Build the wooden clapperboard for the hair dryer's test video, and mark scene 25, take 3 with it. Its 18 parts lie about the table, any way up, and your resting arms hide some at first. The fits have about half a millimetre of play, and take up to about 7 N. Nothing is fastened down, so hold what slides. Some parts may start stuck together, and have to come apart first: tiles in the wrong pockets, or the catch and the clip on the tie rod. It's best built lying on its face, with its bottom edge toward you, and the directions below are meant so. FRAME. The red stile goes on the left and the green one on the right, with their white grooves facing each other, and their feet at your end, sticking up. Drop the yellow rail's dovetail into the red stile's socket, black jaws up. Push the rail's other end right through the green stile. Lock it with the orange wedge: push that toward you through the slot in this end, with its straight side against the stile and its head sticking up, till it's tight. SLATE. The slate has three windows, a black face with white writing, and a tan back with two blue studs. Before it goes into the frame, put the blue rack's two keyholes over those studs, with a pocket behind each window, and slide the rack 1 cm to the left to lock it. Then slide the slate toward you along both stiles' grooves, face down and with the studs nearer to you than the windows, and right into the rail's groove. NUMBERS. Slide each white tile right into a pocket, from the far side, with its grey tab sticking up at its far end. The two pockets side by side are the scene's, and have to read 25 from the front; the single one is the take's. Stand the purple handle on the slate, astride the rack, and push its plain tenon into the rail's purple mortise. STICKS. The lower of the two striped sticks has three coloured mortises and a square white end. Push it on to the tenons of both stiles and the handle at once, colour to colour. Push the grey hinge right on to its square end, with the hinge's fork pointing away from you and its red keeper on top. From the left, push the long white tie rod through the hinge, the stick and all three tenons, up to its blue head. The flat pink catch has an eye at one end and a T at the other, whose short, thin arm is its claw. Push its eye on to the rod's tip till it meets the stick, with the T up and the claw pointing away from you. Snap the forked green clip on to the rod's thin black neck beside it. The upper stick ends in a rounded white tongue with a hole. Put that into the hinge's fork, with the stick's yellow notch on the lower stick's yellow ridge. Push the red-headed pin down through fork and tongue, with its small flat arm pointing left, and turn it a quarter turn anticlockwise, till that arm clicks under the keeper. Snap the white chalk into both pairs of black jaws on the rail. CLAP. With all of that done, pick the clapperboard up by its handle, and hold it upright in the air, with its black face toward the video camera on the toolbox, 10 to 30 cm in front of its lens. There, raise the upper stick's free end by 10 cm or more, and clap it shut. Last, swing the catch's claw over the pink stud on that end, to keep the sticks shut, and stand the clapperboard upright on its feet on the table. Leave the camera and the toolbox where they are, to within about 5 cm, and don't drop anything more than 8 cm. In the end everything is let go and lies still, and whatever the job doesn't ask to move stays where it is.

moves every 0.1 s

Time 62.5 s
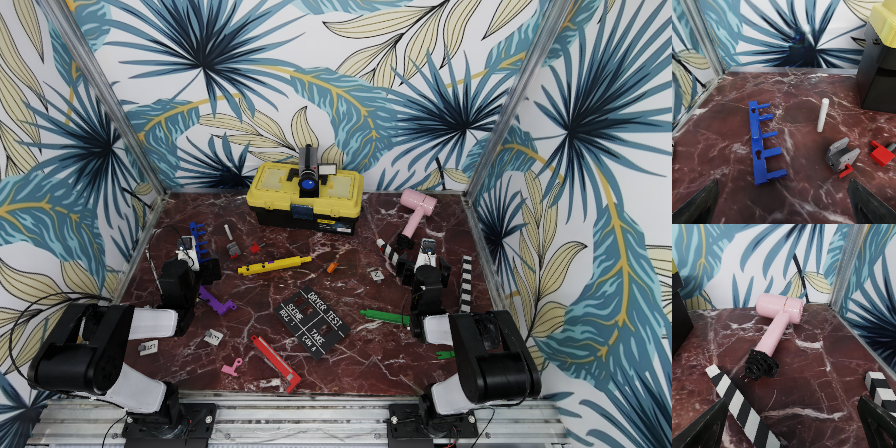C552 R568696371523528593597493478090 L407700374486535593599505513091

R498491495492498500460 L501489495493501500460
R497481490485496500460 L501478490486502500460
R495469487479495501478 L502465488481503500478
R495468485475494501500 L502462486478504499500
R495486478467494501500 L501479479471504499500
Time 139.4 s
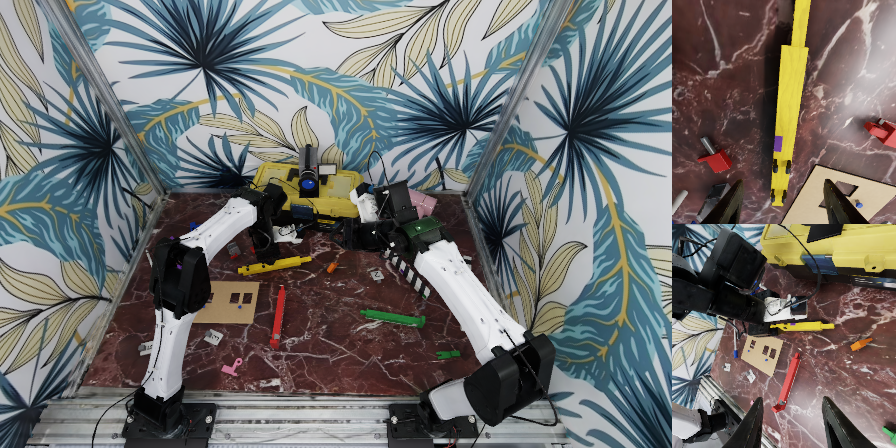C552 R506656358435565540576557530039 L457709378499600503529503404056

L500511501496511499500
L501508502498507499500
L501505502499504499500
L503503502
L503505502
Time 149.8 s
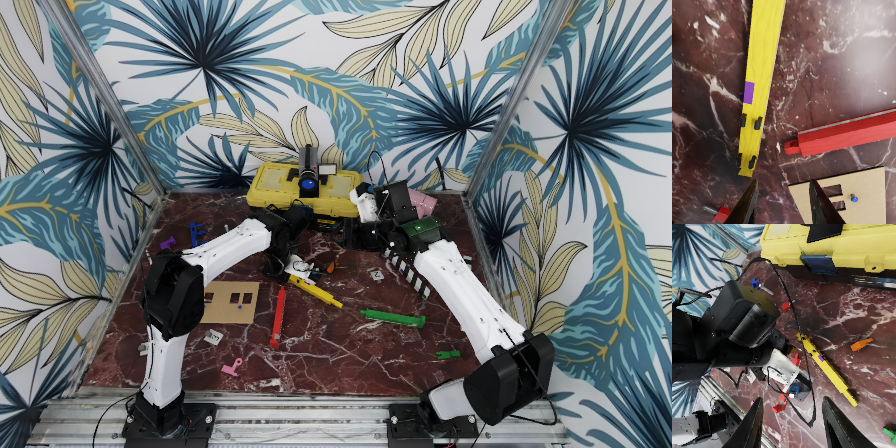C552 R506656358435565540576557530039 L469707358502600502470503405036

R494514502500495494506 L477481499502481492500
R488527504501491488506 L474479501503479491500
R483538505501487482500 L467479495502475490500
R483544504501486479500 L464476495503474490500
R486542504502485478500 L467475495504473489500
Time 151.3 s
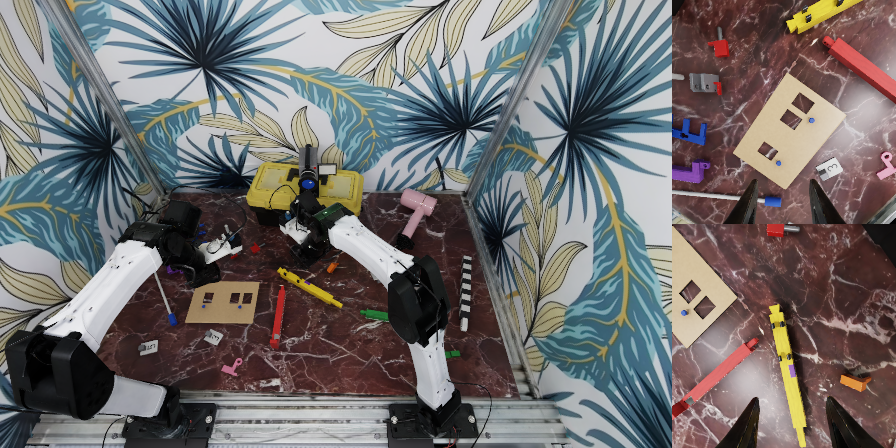C552 R483694365469594517565508575045 L429684349518595524559510420036

R496540495498482480500 L495493495499489494500
R500532494497486483500 L502499498499495496500
R504528494497490487500 L503501499499497497500
R506524495497494491500 L502501499499498497500
R507523495498496493500 L502500500499498497500
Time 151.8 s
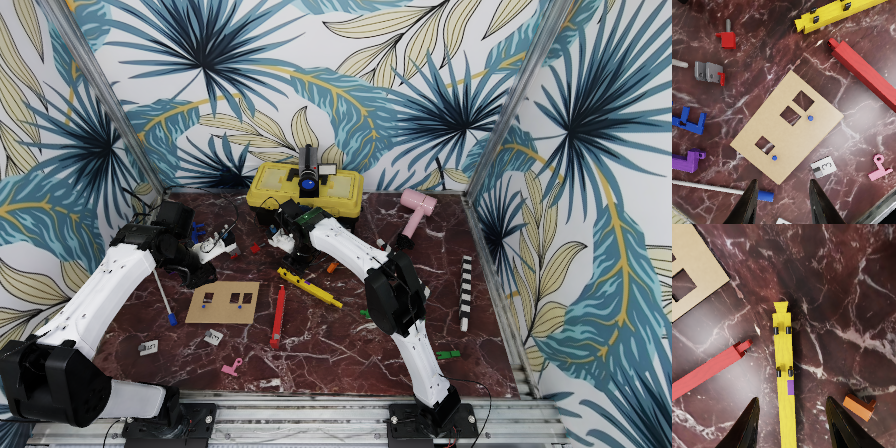C552 R479704366479597513555500584045 L428683348519595525564508423036

R507520495497497494500 L502499500
R506521495497498495500
R506523494496498495500
R506524494496499495500
R506524493496499495500
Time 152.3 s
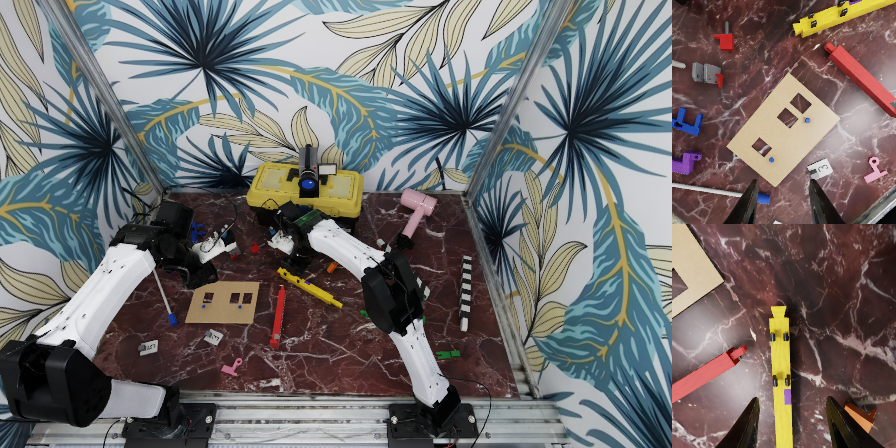C552 R479707367480597514553499585045 L428683348520595525565506424036

R507525492496499495500
R507524492496499495500
R507521492496499495500
R507518492496499495500
R507516491496499495500
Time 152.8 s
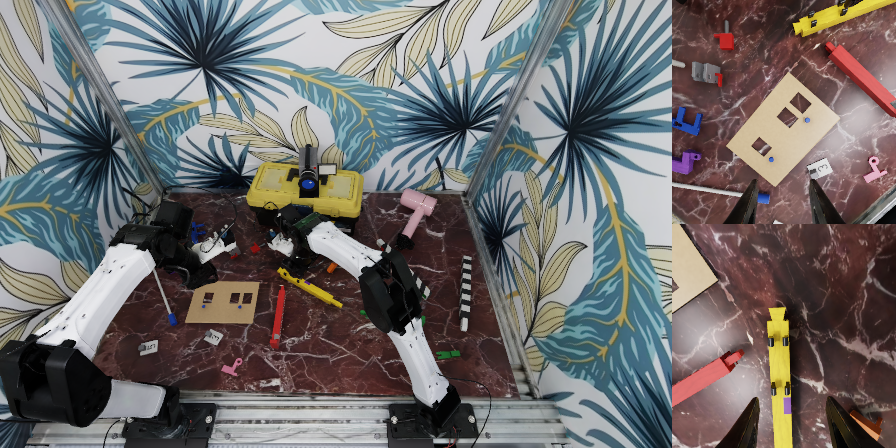C552 R478710367480597514553499585045 L428683348520595524565506424036

R508515491496499495500
R508515491496499495500
R509515491496499495500
R508514491496499495500
R506509493497499497500
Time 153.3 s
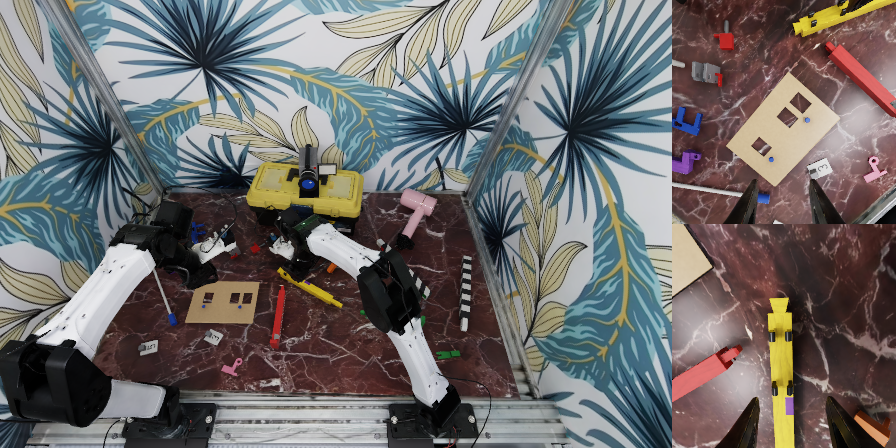C552 R480713366483598511553499585045 L428683348520595524565506424036

R503504496
R502500498
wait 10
R497505500
R494512499
R494519500
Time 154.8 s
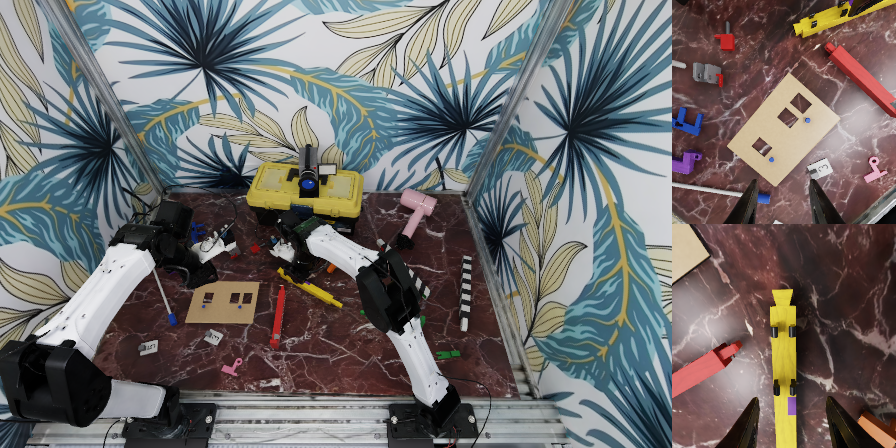C552 R480714365484598510552500585045 L428683348520595525565506424036

R493522500
R493522502
R494517502
R494514502
R494513502
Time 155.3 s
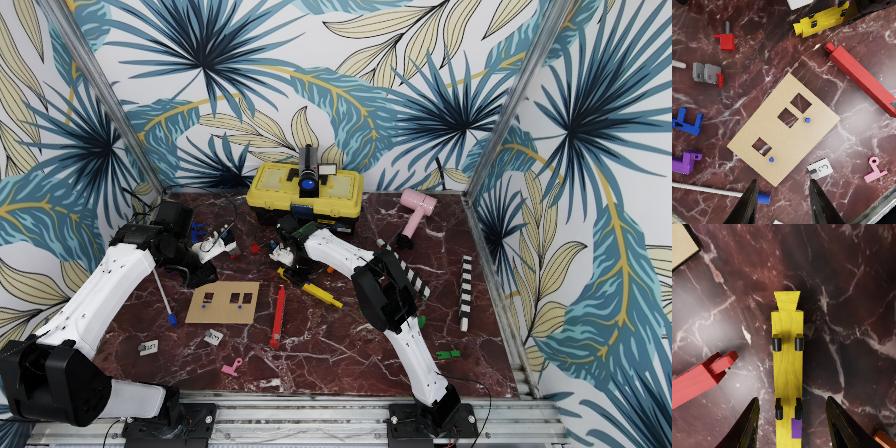C552 R479719365484598510552500586045 L428683348520595525565506424036

R494515502
R495517501
R496518501
R496515500
R496511501
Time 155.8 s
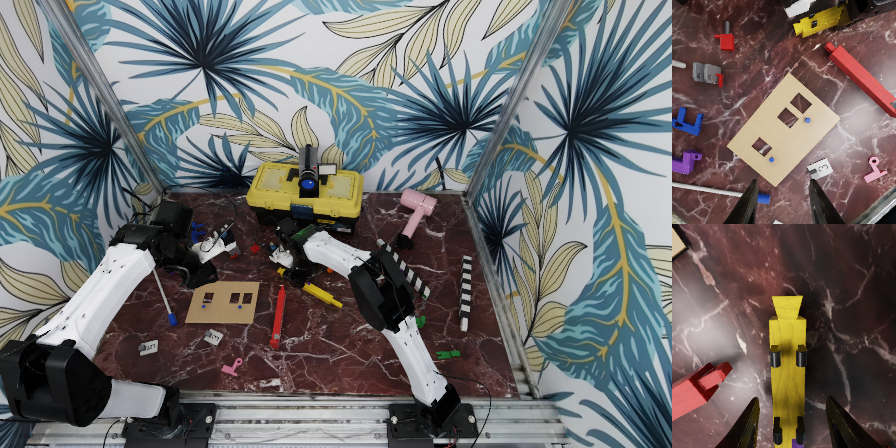C552 R479722365484598510552500586045 L428683348520595525565506424036

R496509501
R497508500
R497507500
R497507500499500500464
R497506499499501499464
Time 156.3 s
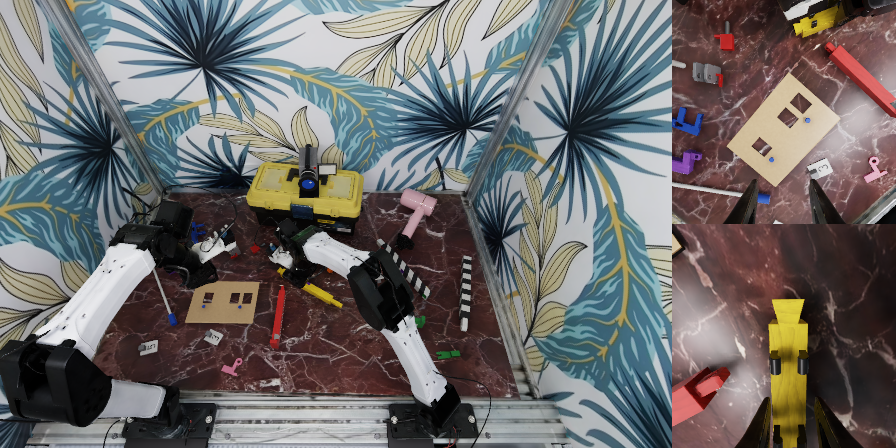C552 R478724365484598510552500586024 L428683348520595525565506424036

R498504500500501500480
R498503500500501500490
R499503500500500500490
R499503500500500500490
R499503500
R499503500
R499503500
R499503500
R499502500
R499503501
R499503501
R499502501
R500502500
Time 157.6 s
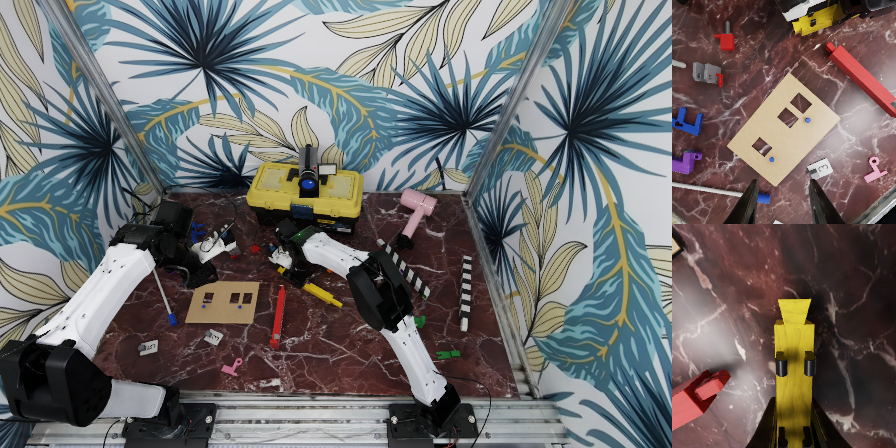C552 R478724365484598510552499585019 L428683348520595525565506424036

R500502500
R500502500
R500502500
R500502500
R500488499
R501474497
R502468483500495499490
R503462470500491500490
R505458464501489500490
R508454457501486501490
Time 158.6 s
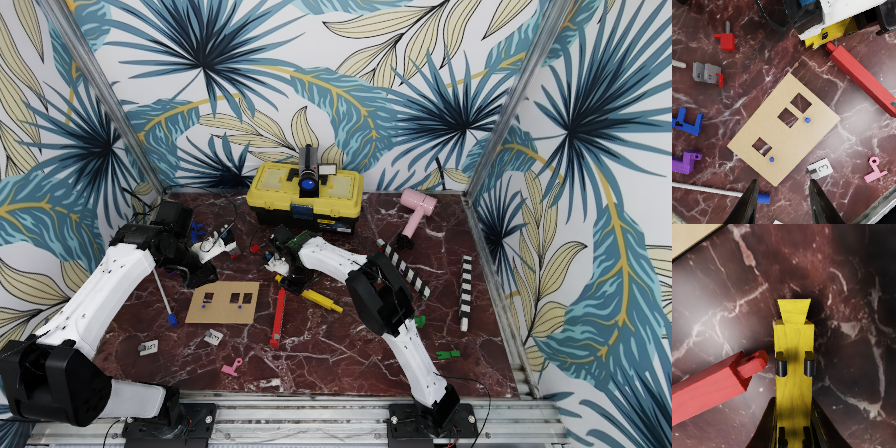C552 R477722357486599507546500589020 L428683348520595525565506424036

R507452458502484503490
R508453457503483504490
R505459471503487504490
R505464470503486505490
R506469467502485505490
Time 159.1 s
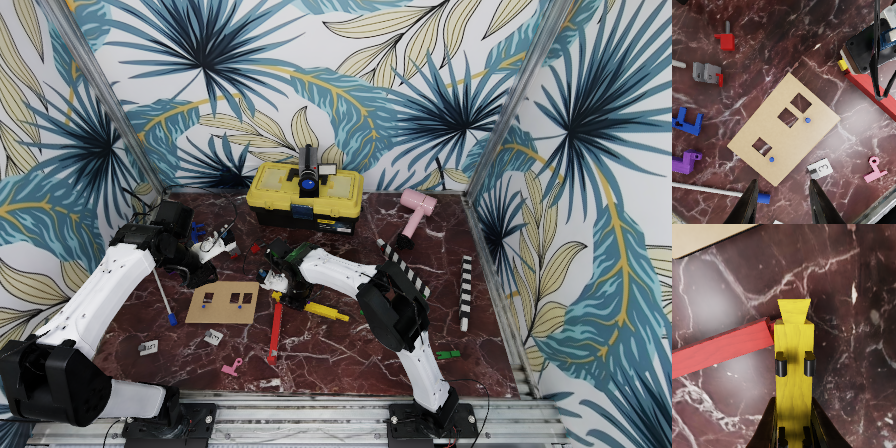C552 R479717343487599505531499595020 L428683348520595525565506424036

R511471457502483504490
R506470467502486505490
R505473470502486506490
R505477475502487506490
R508480473502487506490
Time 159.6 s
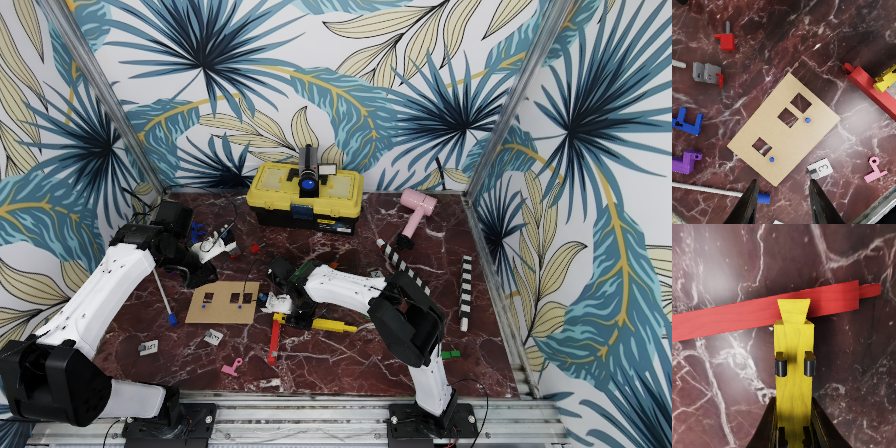C552 R482717330487599502516500599020 L428683348520595525565506424036

R506479474502487506490
R504479478502489506490
R502477487502492506490
R500480493502495506490
R500482497502496506490
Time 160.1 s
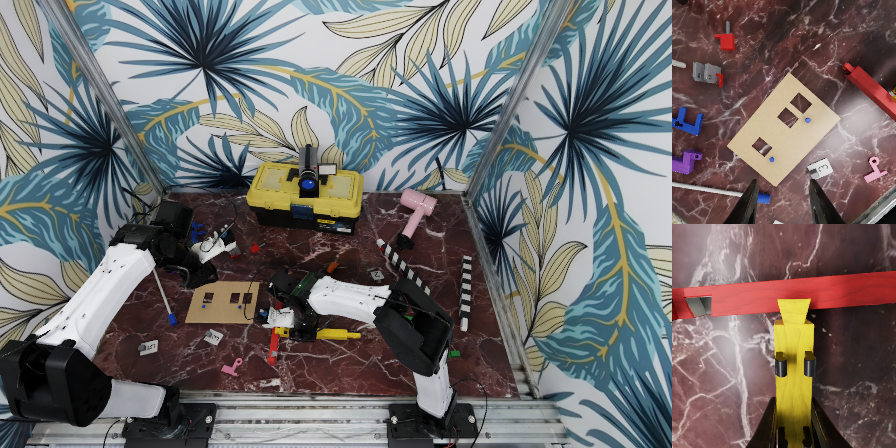C552 R483718323487599501507500600020 L428683348520595525565506424036

R501485496502496506490
R501486495501496506490
R500486495501496506490
R500488495501497505490
R502489494501497504490
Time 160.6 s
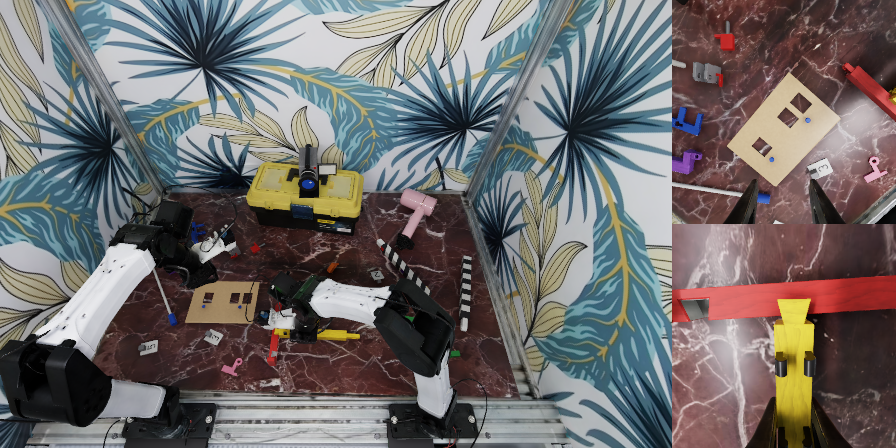C552 R483720323484599502506499600020 L428683348520595525565506424036

R502488494500497503490
R503488494500497503490
R503488494500497502490
R504488494499497502490
R505488494499497502490
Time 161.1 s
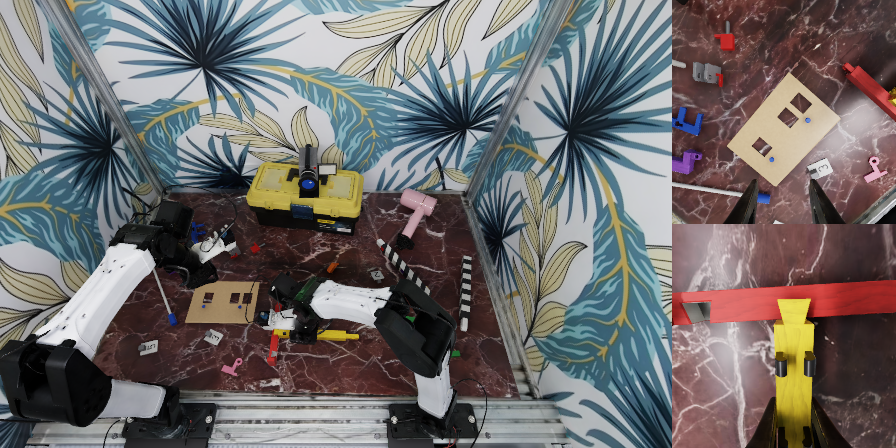C552 R483720323483598502505498600020 L428683348520595525565506424036

R504488495499497502490
R503488496
R500489499
R499493501
R499497502
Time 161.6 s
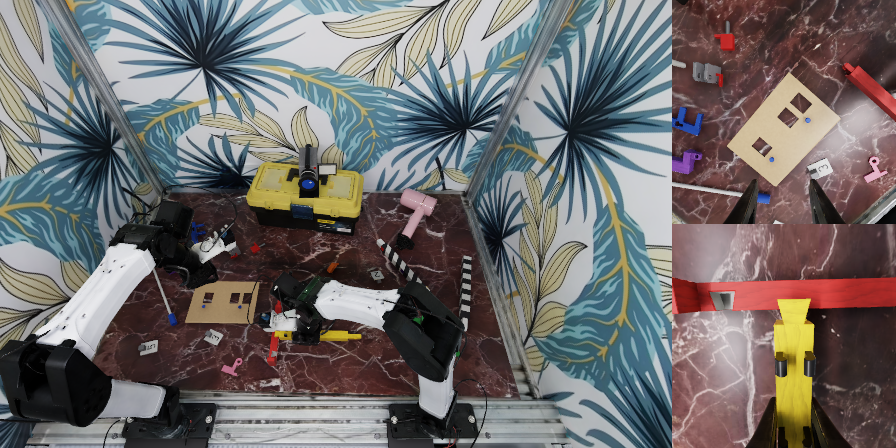C552 R484717321482598501502499600020 L428683348520595525565506424036

R499499502
R499499503
R498499503
R498499503
R498499503
R499499503
R499499503
R498499502
R498499501
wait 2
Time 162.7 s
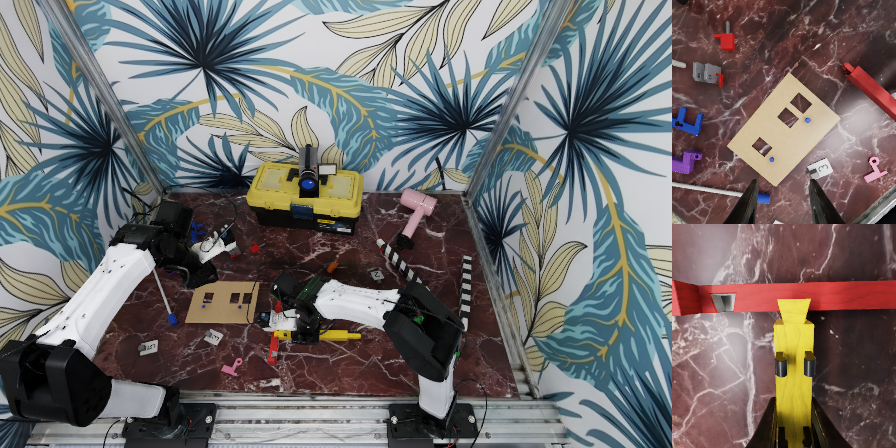C552 R484717321481598501502499600020 L428683348520595525565506424036

hold
R500503501
R500505501500500499490
R500508501
R500511500
R500513500
R500514499
R500514499
R501514498
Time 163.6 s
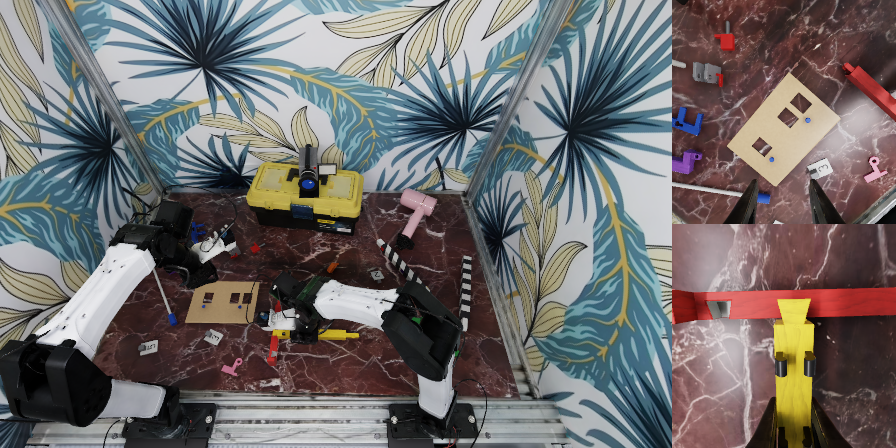C552 R482717322480598502502499600020 L428683348520595525565506424036

R502512498
R502511499
R502510498
R502510498
R502510498
R502509498
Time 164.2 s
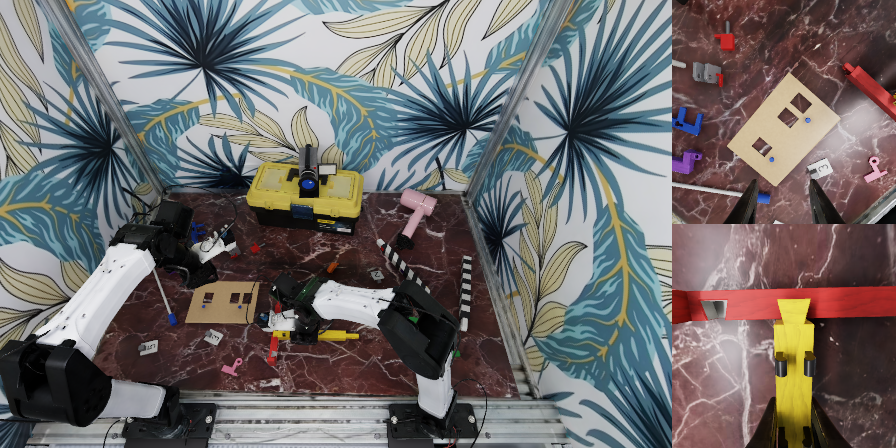C552 R483719322481598501502499600020 L428683348520595525565506424036

R502506499
R502503499
R502502499
R502502499
R502502499
R502502499
R502502499
R502502498
R501501499
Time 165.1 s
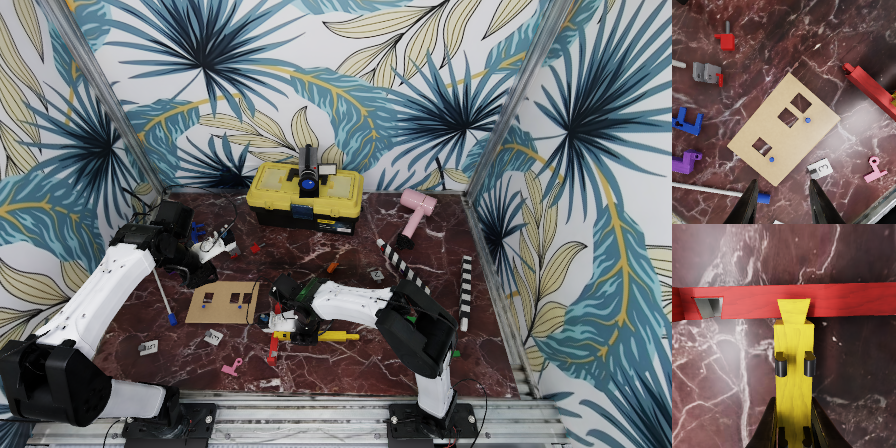C552 R483720322482598501502499600020 L428683348520595525565506424036

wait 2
R501501496
R500501493
R500501490
R501500491
R502500493
R502500493
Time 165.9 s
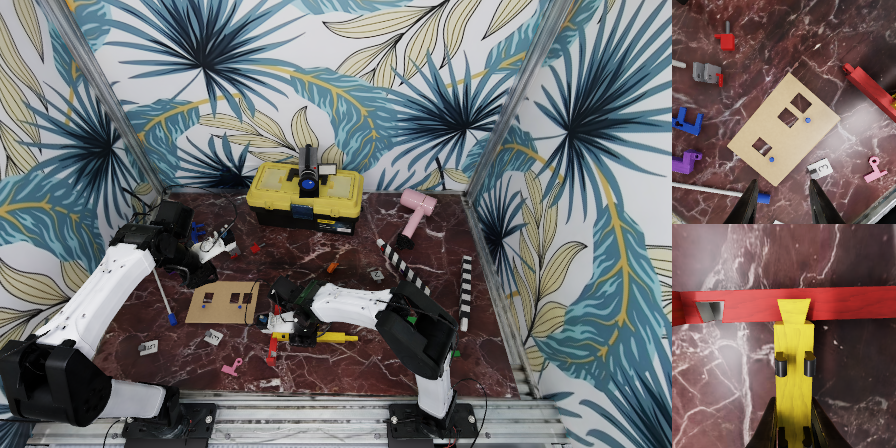C552 R482720322481598503503498600020 L428683348520595525565506424036

R502500493
R502500493
R503500493
R503500494
R503500494
R503500495
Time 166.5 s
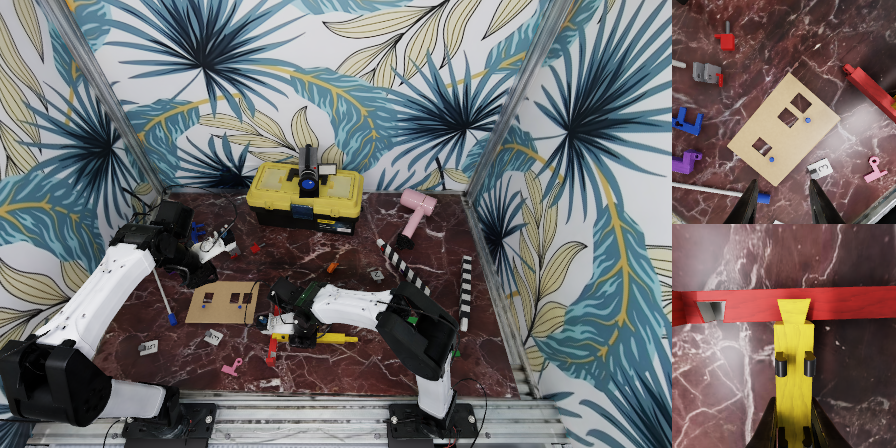C552 R482720321481598503503497600020 L428683348520595525565506424036

R503500495
R503500496
R503500497
R503500497
R503500498
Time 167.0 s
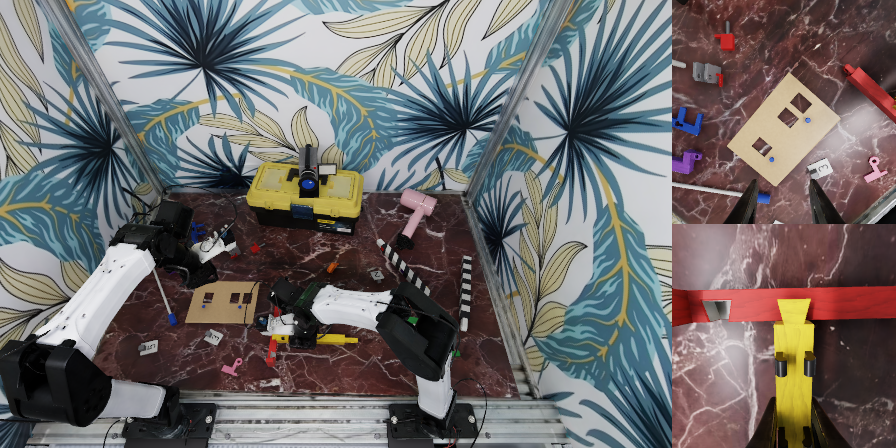C552 R482720320481598502503499600020 L428683348520595525565506424036

R503500499
R502500500
R502500500
R502500501
hold
R501500501
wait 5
R501500499
R501500496
R500500493
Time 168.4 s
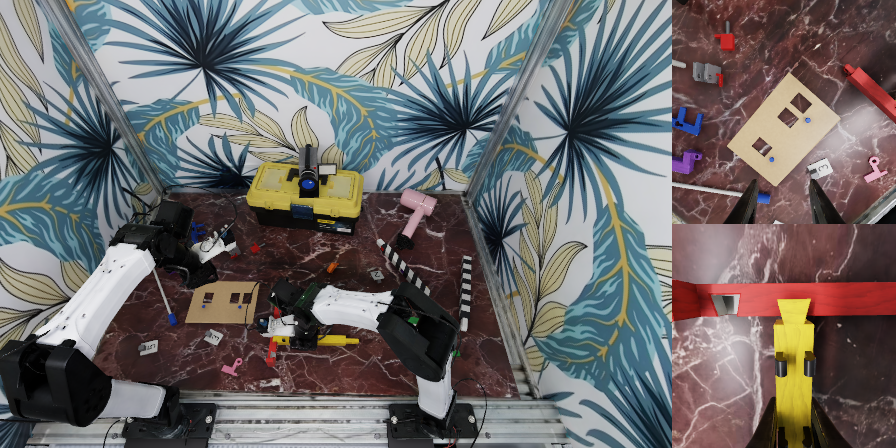C552 R483720319482598501501499600020 L428683348520595525565506424036

R499500493
R498500496
R498500499
R498500500
R498500500
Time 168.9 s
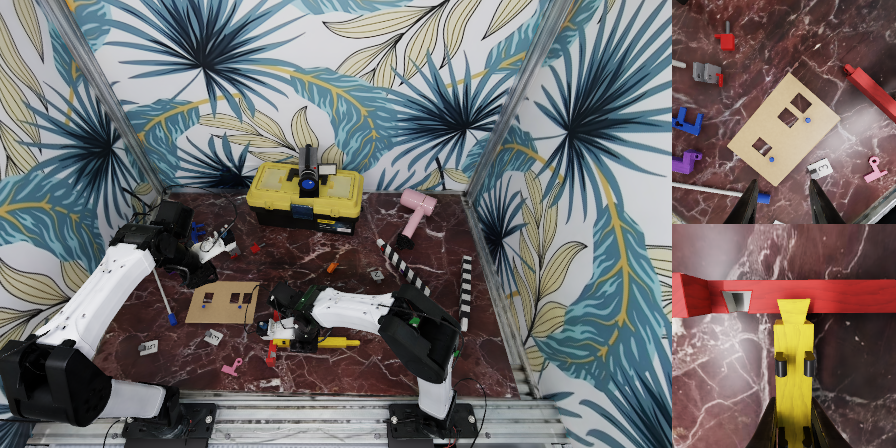C552 R483720318482598501501499600020 L428683348520595525565506424036

R498500500
R498501500
R498500500
R498500500
R498501501
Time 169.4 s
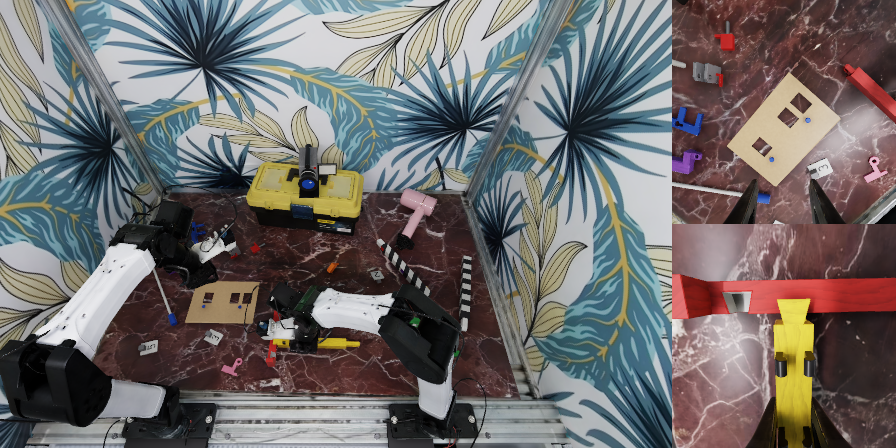C552 R483720317482598501502499600020 L428683348520595525565506424036

R498500501
R498500501
R498500501
R498500501
R498500498
R497500495
R497501492
R497500492
R499500495
R500500497
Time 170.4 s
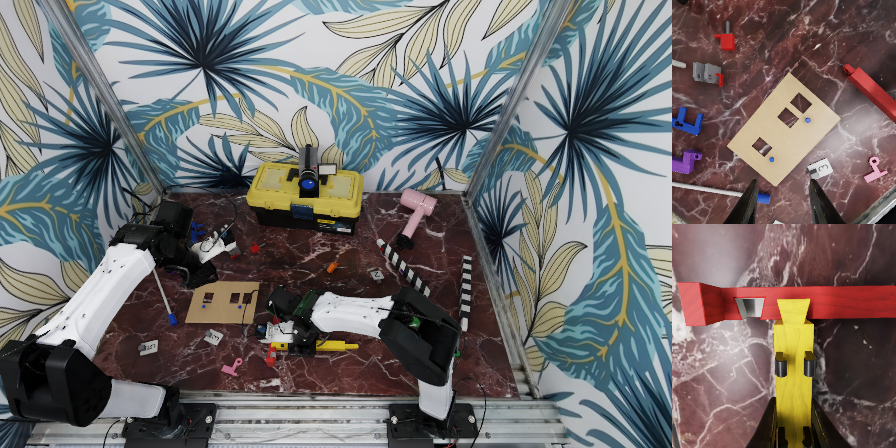C552 R482720316482598502502498600020 L428683348520595525565506424036

R500500498
hold
hold
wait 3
R500501497
R501502495
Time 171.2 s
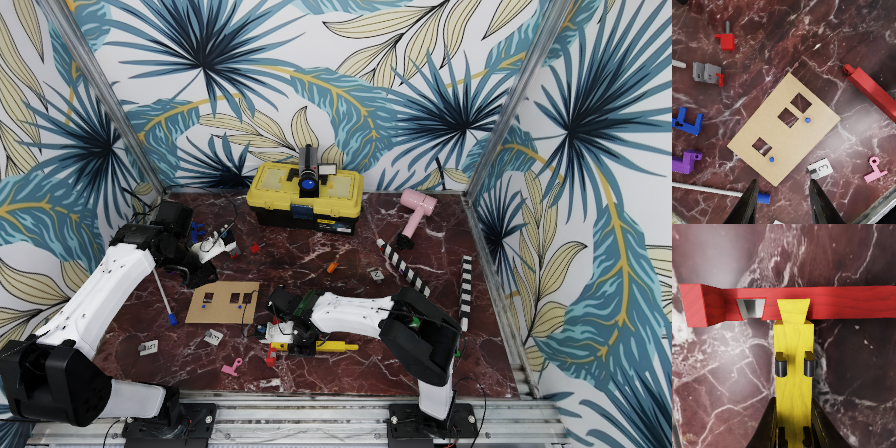C552 R482720315482598502502498600020 L428683348520595525565506424036

R501503494
R501504493
R501504493
R501505492
R501506491
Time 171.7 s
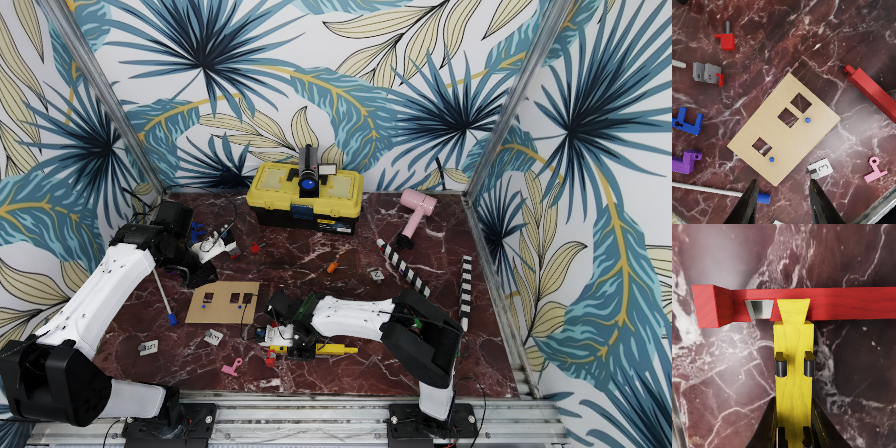C552 R481720314481598503503498600020 L428683348520595525565506424036

R502506491
R502507491
R502508490
R502509490
R503509489498499498490
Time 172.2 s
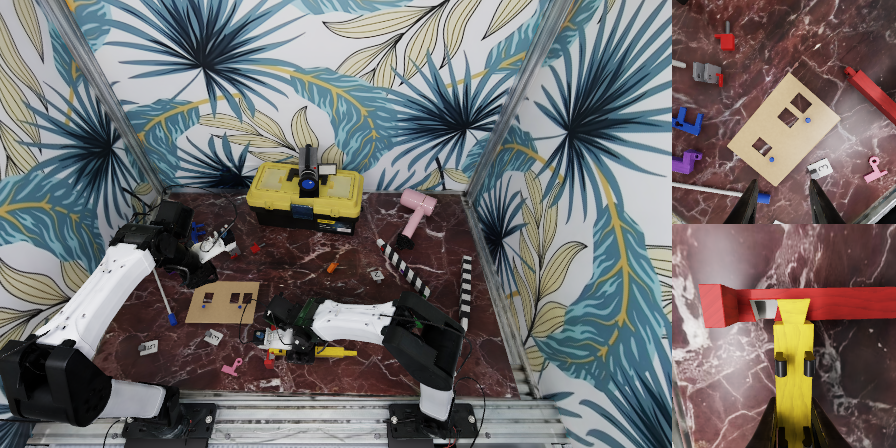C552 R481720312480598504504497600020 L428683348520595525565506424036

R503509490497499498490
R504509491497499498490
R504509492497499497490
R504509492497499497490
R504509493497498497490
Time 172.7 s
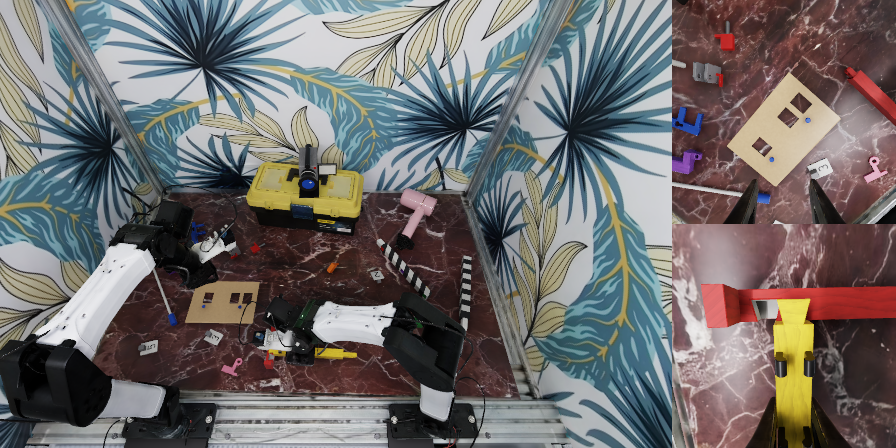C552 R481720312479598504504496600020 L428683348520595525565506424036

R504509493497498497490
R504509493497498497490
R504509493497498497490
R504509494497498497490
R504508494497498497490
R504509494497498497490
R504508494497498497490
R504508494497498497490
R504508494497499497490
R504508493497499497490
R503507492497499497490
R502506491497500497490
R502506490497500497490
R501505490497500497490
R501504491497500497490
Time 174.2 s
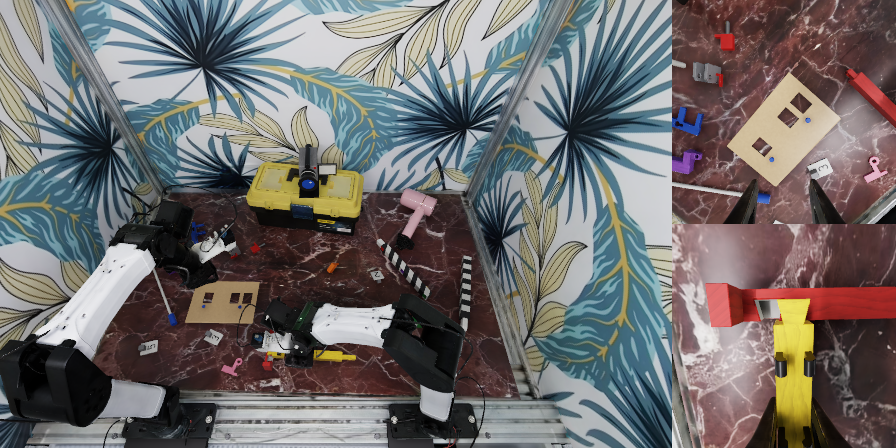C552 R480720310479598504505497600020 L428683348520595525565506424036

R502504491497500497490
R503504491497500497490
R503504491497500497490
R503504491498499497490
R505504494498499497490
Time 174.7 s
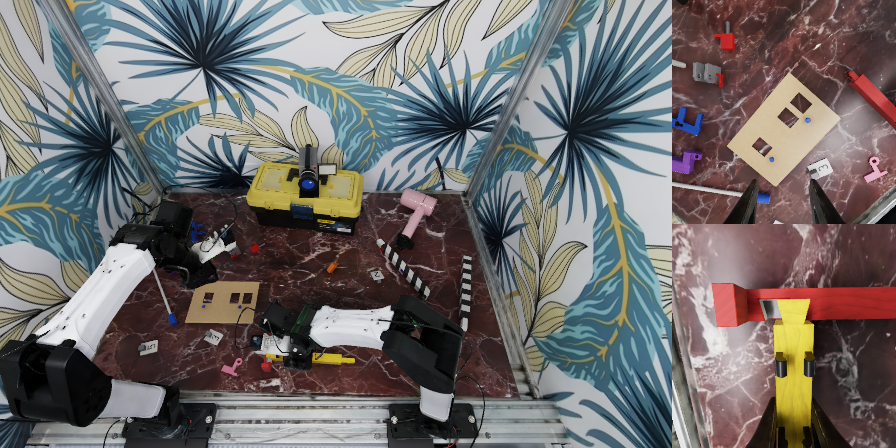C552 R479720308480598504506497600020 L428683348520595525565506424036

R506504496498499498490
R507504499498499498490
R507504500498499498490
R507504499498499497490
R507504497498499497490
R507504496498499497490
R507504495498499497490
R506504496498499497490
R506504497498499497490
R505504497498499497490
R504504498498499497490
R503504499498499497490
R502504500498499497490
R502504499498499497490
R502504497498499498490
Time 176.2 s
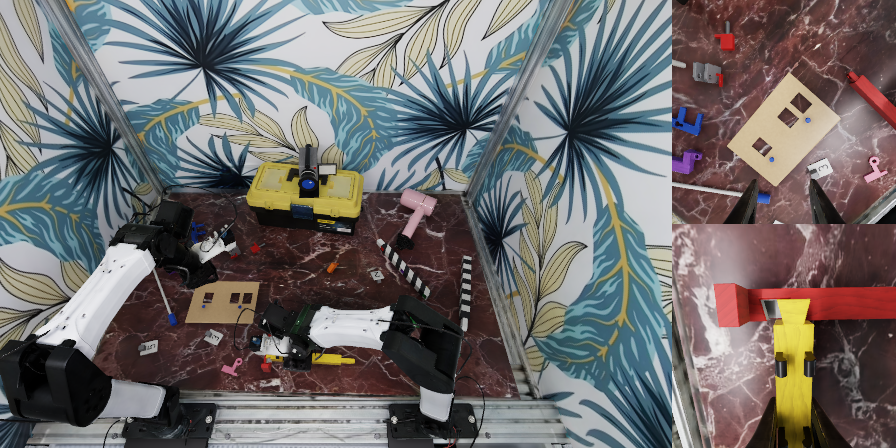C552 R479720308480598503505498600020 L428683348520595525565506424036

R502504496
R502504495
R503505496498499498490
R504504497
R504505498498499498490
R505504499498499498490
R505506499498499498490
R505507499498499498490
R505508499
R505509499498499498490
R505509499498499498490
R505509499498499498490
R505509499498499498490
R505509499498499498490
R505509499498499498490
R505509499498499498490
R505509499498499498490
R505509499498499498490
R505509499498499498490
R505509499498499498490
R505509499498499498490
R505509499498499498490
R505508499498499498490
R504508498498500498490
R503507497498500497490
R503506496497500497490
R502505495497500497490
R501505494497500497490
R500504494497500497490
R500504492497500498490
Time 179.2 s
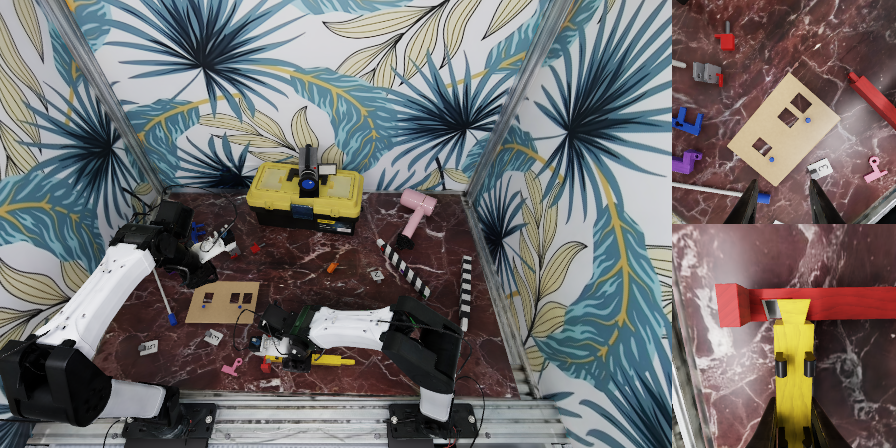C552 R479720308480598503506498600020 L428683348520595525565506424036

R501504492498500498490
R501504491498500498490
R502504491498500498490
R503504493498500498490
R504504496498500498490
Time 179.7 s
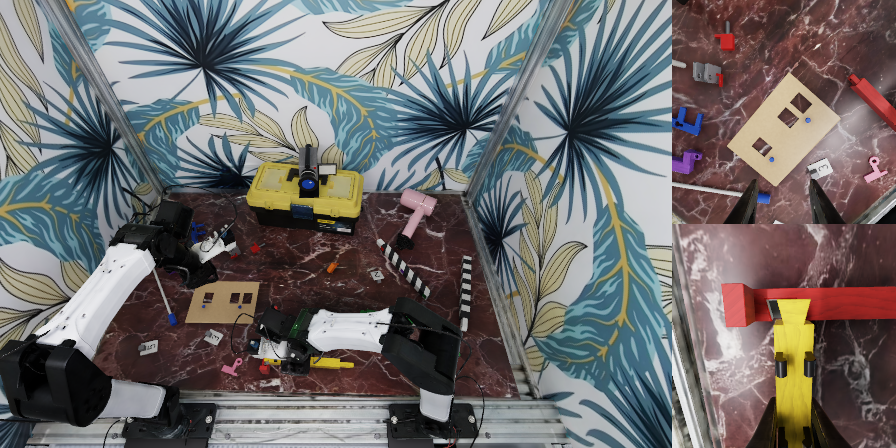C552 R479720306480598503506498600020 L428683348520595525565506424036

R505504498498499498490
R506504499498499498490
R506504500498499498490
R507504501498499498490
R507504500498499498490
R507504498498499498490
R507504496498500498490
R507504495498500498490
R505504496498500498490
R504504497498500497490
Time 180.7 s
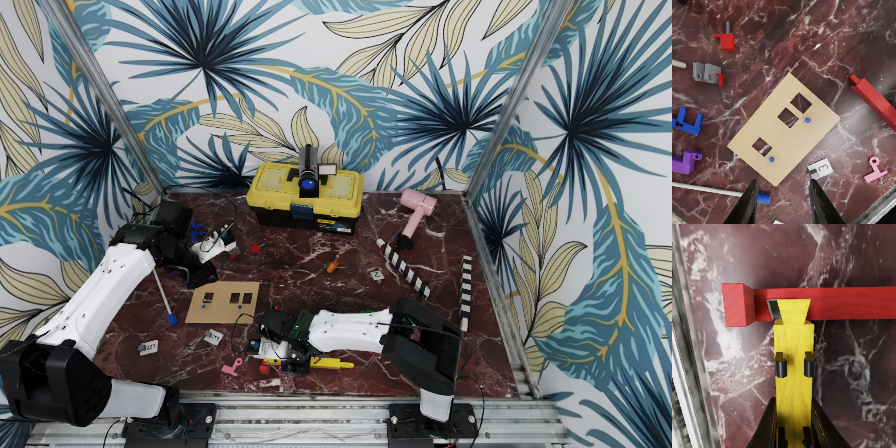C552 R479720306480598503506498600020 L428683348520595525565506424036

R503504498498499497490
R502504500498499497490
R501504501498499497490
R500504502498499497490
R500504500498499498490
R500504498
R500504497
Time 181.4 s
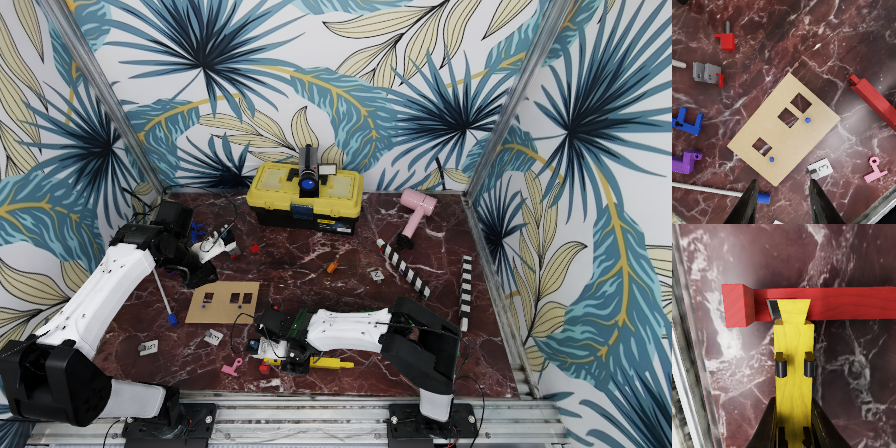C552 R478720306481598503506498600020 L428683348520595525565506424036

R500505495
R501504496
R502505498
R503505499
R504505501
R504506500
R504508500
R504509500
R504511500
R504511500
R504511500
R504511500
R504511500
R504511500
R504511500498500498490
R504510500
R504510500
R504510500
R504510500498500498490
R504510500
R504511500
R504510500498499498490
R503509500498500498490
R503508499498500498490
R502507498498500498490
R502506498498500498490
R501505498498501498490
R501504497498501498490
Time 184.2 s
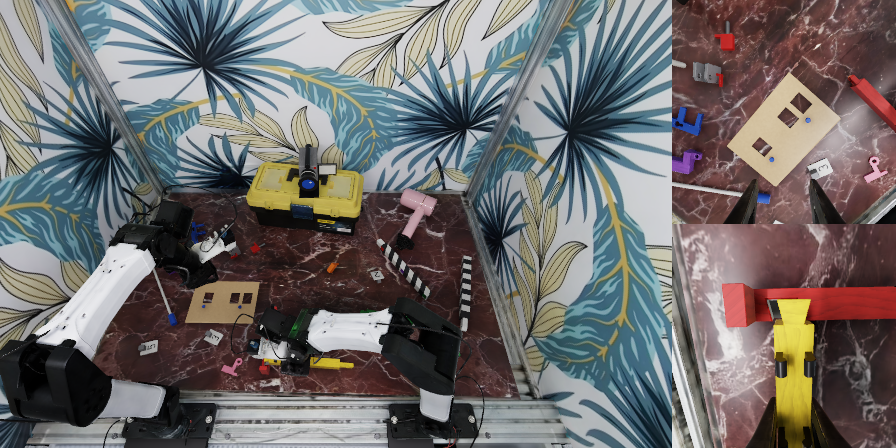C552 R478720306480598503506498600020 L428683348520595525565506424036

R501504496498501498490
R501504495498500498490
R501504494498500498490
R500504492
R501504491
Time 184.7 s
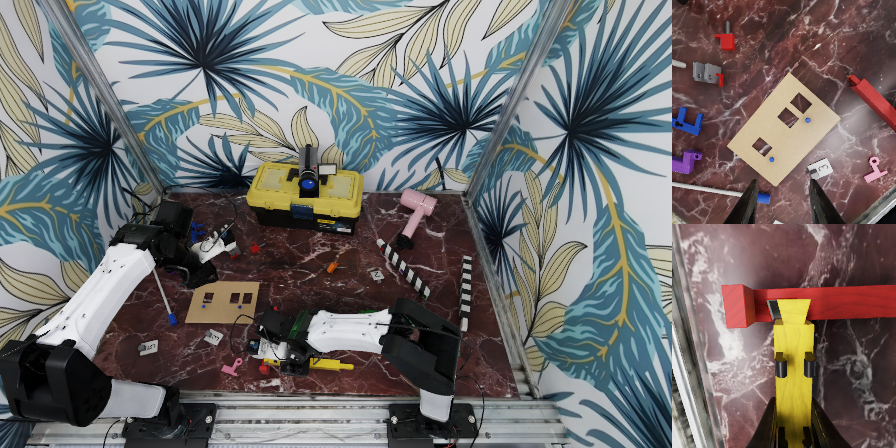C552 R478720305480598503508498600020 L428683348520595525565506424036

R501505490498499498490
R502505494498499498490
R504505497498500498490
R505504499498500498490
R506504501498500498490
R507505502498499498490
R507504503498499498490
R507504502498500498490
